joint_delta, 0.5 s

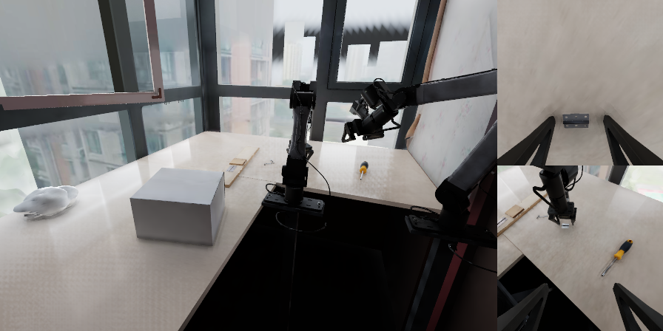R joints 57 72 58 -31 16 15, 230 49 206, 59 43 -68, 59 -81 0, 92. L joints 7 123 91 -54 1 -27, 413 279 16, 5 1 -100, 54 -84 2, 72. Camera -777 114 446, 88 32 -36, 35 -94 0

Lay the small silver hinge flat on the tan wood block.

R500500500500500500501 L500514505474502500501
